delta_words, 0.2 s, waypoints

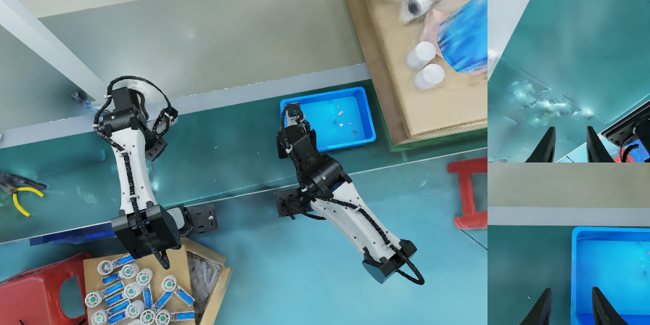R 128 936 245, -13 71 69, 98 -2 20, 40. L -257 955 196, 0 100 -2, 78 -2 -62, 30. Camera 1082, 0 99 16, 100 0 0

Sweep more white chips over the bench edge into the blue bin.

R left 2 up 4 near 1 tipleft 1 open 1 L tipaway 0
